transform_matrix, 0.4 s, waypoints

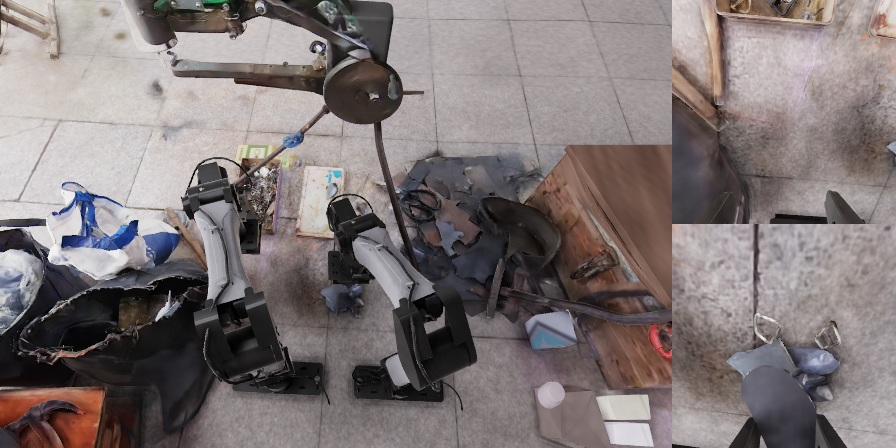R 219 -9 83, -2 8 -100, 9 -99 -8, 34. L 248 231 161, 7 0 -100, 9 -100 0, 58. Camera -96 10 965, 46 1 -89, 5 -100 1
right matrix: 0.996 0.089 -0.019 0.219 0.090 -0.993 0.082 -0.009 -0.011 -0.083 -0.996 0.083; gripper: 0.034
left matrix: 0.993 0.094 0.074 0.248 0.094 -0.996 0.002 0.231 0.074 0.005 -0.997 0.161; gripper: 0.058

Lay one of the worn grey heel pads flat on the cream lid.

right matrix: 0.949 -0.076 0.306 0.356 -0.067 -0.997 -0.040 0.050 0.308 0.018 -0.951 0.060; gripper: 0.000
left gripper: 0.059
